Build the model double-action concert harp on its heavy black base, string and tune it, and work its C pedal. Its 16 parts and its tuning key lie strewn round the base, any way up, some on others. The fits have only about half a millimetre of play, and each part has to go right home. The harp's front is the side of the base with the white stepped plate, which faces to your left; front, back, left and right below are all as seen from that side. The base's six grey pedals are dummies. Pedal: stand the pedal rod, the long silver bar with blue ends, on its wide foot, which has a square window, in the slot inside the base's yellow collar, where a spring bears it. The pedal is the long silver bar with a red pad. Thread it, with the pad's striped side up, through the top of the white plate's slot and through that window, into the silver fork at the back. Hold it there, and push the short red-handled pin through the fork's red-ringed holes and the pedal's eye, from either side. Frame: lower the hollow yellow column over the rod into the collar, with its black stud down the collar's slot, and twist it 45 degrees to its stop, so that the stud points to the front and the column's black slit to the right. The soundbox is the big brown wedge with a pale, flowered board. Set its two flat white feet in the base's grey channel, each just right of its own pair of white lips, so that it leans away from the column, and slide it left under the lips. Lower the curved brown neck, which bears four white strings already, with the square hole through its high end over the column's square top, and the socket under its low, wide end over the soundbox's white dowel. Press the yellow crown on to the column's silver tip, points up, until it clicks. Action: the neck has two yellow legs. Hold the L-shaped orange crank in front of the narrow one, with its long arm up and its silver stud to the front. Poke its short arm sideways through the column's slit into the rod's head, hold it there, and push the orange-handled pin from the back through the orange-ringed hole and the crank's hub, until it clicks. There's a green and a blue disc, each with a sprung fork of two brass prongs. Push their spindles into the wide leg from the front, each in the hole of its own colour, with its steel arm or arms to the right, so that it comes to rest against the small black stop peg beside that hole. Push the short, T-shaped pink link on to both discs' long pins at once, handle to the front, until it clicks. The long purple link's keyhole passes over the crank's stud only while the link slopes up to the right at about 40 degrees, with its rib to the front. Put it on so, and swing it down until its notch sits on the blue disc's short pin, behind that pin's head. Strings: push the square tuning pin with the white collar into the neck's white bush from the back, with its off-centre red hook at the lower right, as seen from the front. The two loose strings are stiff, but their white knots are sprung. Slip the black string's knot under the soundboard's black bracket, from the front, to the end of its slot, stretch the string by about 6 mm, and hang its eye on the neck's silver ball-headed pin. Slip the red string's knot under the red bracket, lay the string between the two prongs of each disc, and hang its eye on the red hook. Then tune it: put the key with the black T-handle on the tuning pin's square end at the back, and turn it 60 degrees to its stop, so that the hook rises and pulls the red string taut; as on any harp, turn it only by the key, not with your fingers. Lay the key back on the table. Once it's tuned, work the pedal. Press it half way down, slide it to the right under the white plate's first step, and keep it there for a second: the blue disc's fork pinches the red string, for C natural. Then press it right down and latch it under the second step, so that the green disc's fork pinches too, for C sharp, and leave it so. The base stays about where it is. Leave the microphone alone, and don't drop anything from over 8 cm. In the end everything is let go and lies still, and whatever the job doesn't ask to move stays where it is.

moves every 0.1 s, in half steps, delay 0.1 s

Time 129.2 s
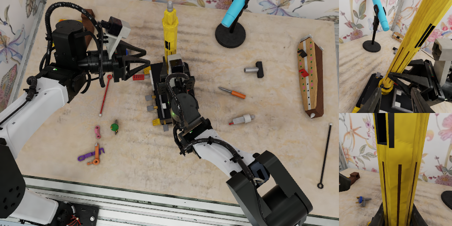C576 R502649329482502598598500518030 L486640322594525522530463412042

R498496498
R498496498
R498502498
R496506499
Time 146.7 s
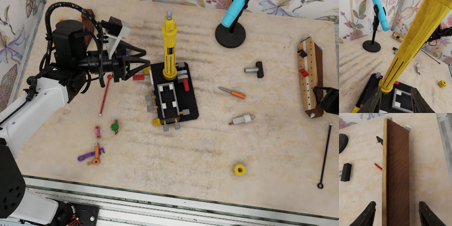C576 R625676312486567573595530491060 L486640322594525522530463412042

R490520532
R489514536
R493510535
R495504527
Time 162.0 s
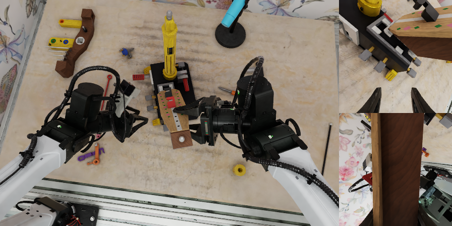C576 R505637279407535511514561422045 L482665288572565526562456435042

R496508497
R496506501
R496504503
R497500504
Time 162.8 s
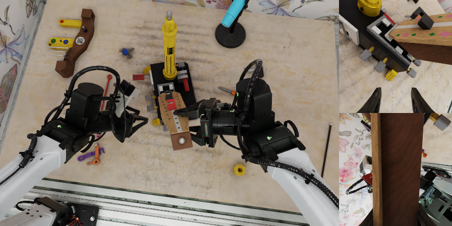C576 R506639278407536510514560422045 L482665288572565526562456435042

R496500503
R496500503
hold
hold
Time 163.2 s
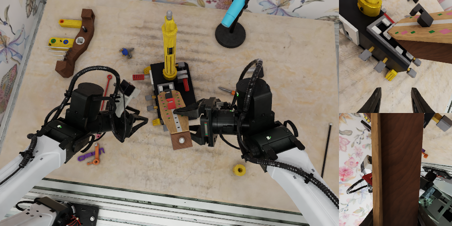C576 R505639279407535511514561422045 L482665288572565526562456435042

hold
hold
R498500498
R498502498
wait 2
R500504500
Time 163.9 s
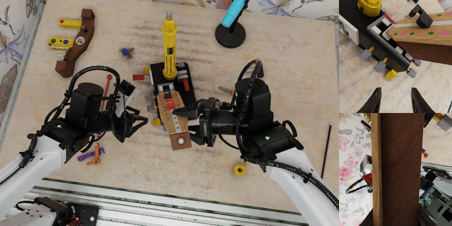C576 R505639279407535511515562423045 L482665288572565526562456435042

R500506500
R500508500
R500510500
R500512502
R500514502
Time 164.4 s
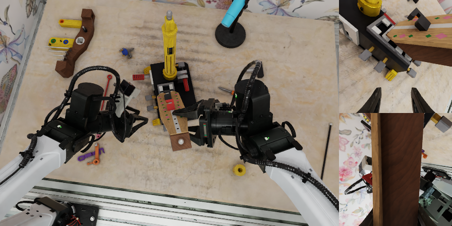C576 R505640278407535511515562423045 L482665288572565526562456435042

R500512502
R500512500
R500512500
R500512500
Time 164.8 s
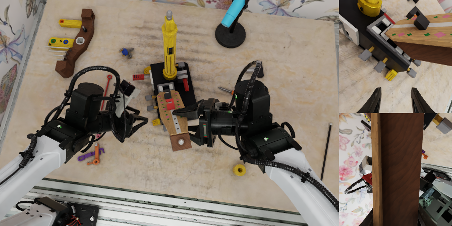C576 R505640279407534511514563424045 L482665288572565526562456435042

R500512500
R500512500
R500512498
R500512498
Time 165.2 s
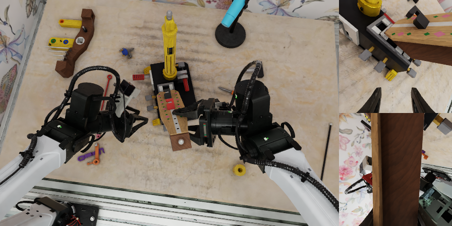C576 R505640279407534511514563424045 L482665288572565526562456435042

R500510498
R500510498
R500510498
R500510498
R500510498
R502510498
R502510498
R501508496
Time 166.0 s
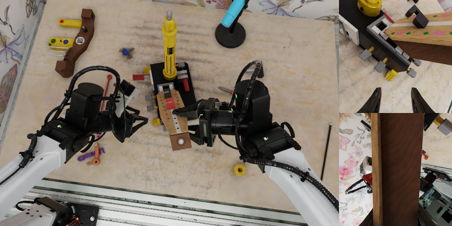C576 R505641279407534511514563424045 L482665288572565526562456435042

hold
R502494498
R502494498
R502494498
R502494498
R502494498
R502494498
R502494498
R502494498
R500494498
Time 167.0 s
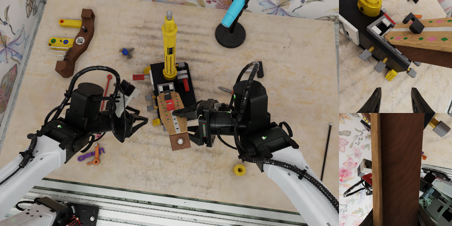C576 R505642279407535510514562423045 L482665288572565526562456435042

R500496500
R500496502
R500496502
R500496502
R503498504
R505500505
R504502503
R506504503502502502490
R505504507
R504504512
R502504516
R503504522
R501504526
R500502530
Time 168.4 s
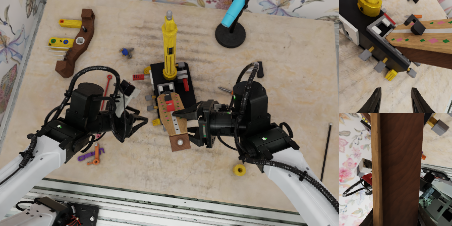C576 R505642278407535510515561422045 L482665288572565526562456435042

R498502533
R498504533
R500504532
R500504534504500501490
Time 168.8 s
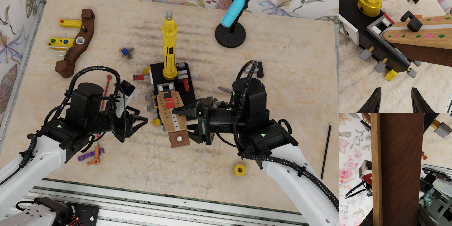C576 R504642280407535510515561422045 L482665288572565526562456435042

R500504534
R499504534
R500504530506502501490
R498504529506502501490
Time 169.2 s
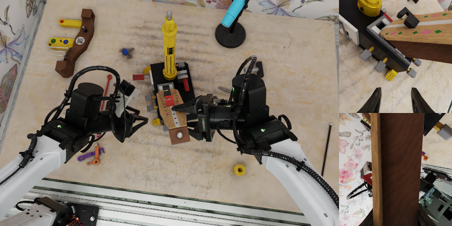C576 R504642282407535509515560422045 L482665288572565526562456435042

R498504529506504501490
R498504529506504501490
R498504529506504501490
R498504531506504501490
R498504529506504501490
R498504529506504501490
R498504529506504501490
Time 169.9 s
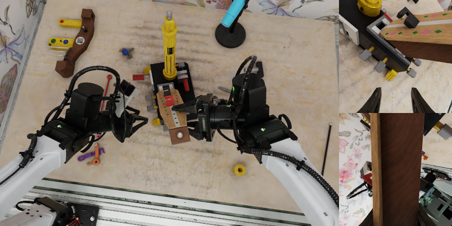C576 R505642282407535509515560422045 L482665288572565526562456435042

R498504529506504501490
R498504529506504501490
R498504529506504501490
R498504529506504501490
R497504525506504501490
R495504521506502501490
R494504519506502501490
R496506515506502501490
R496506513506502501490
R495506511506502501490
R497506506506502501490
R497506504506502501490
R496506501506502501490
R498506498
R499506494
R501506490
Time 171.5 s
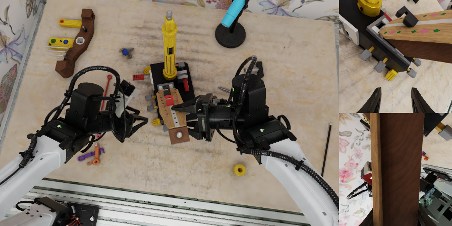C576 R504642282407534510514561422045 L482665288572565526562456435042

R500506488
R500506486
R500508486
R500510486506500501490
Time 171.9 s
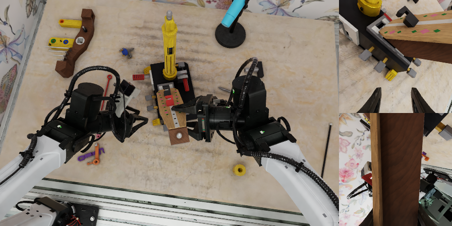C576 R504642282407534511513562422045 L482665288572565526562456435042

R499508490
R497508494504498499490
R500506498
R502506502
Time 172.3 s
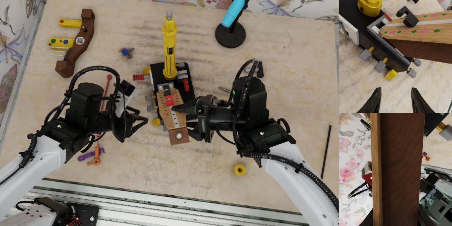C576 R504642282406533511513562423045 L482665288572565526562456435042

R503506504
R503506504504496499490
R501508504506496499490
R499508504506496499490
R497508508
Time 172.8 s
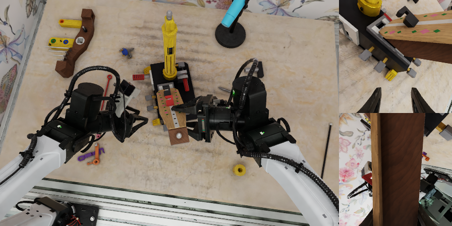C576 R504642282406534511513562423045 L482665288572565526562456435042

R495506511
R498506512504498499490
R500506514
R500508518
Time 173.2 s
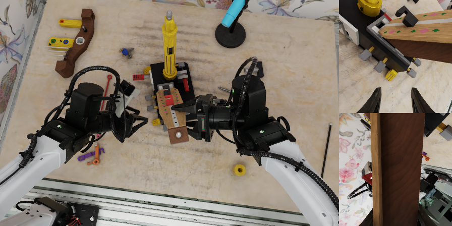C576 R504642282407534511513562422045 L482665288572565526562456435042

R499508522
R498508518
R500508514
R501508510
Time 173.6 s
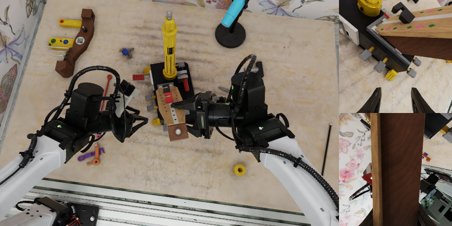C576 R504642284406534511513562422045 L482665288572565526562456435042

R501508510
R501508510
R501508510
R501508508
R499506508
R499506508
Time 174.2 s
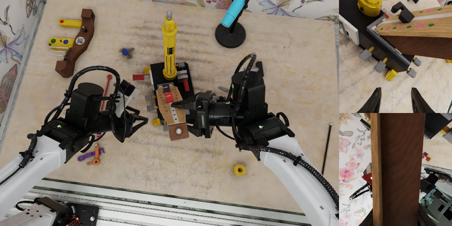C576 R504642284406533510514562422045 L482665288572565526562456435042

R499506508
R499506508
R499506508506502497490
R499506508506502497490
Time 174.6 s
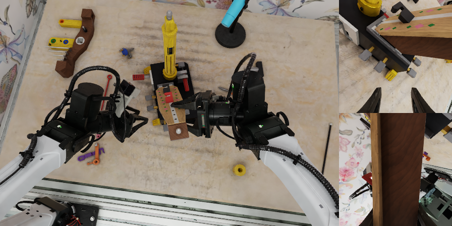C576 R504642284406533509514562423045 L482665288572565526562456435042

R499506508504504497490
R499506508504504497490
R499506508504504497490
R499506506
R501504504502502500490
R500500500500500500490
R500500500500500500516
R500500500500500500516
R500502502500500500515
R501496496
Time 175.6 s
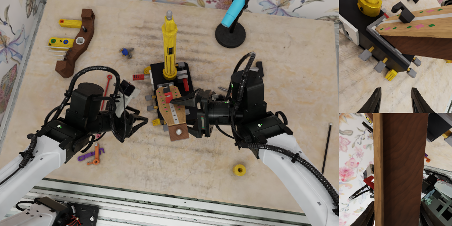C576 R504643285406533510514563424059 L482665288572565526562456435042

R501490492
R501490492
R515486490
R529482488
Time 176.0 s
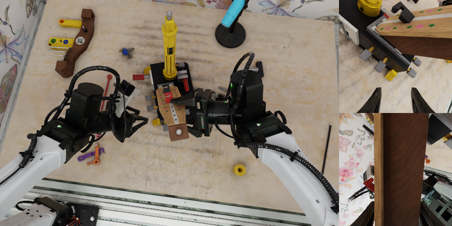C576 R504644285406533510515564424059 L482665288572565526562456435042

R539478487
R543472486
R538470483
R530472480
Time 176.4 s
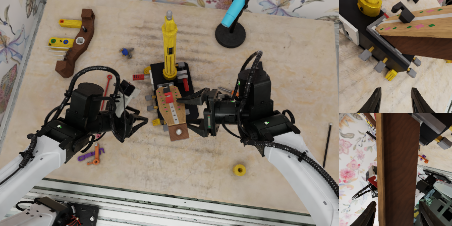C576 R508643286406534510514562423059 L482665288572565526562456435042

R523476479
R521478479
R522478481
R522478481
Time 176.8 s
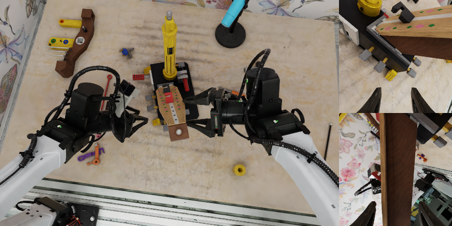C576 R512641285406534510514562423059 L482665288572565526562456435042

R522476483
R516478484
R512480484
R506482483
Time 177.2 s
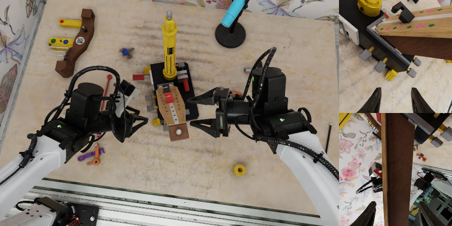C576 R514641285407534510515562423059 L482665288572565526562456435042

R504482483
R504480485
R504480485
R504484487
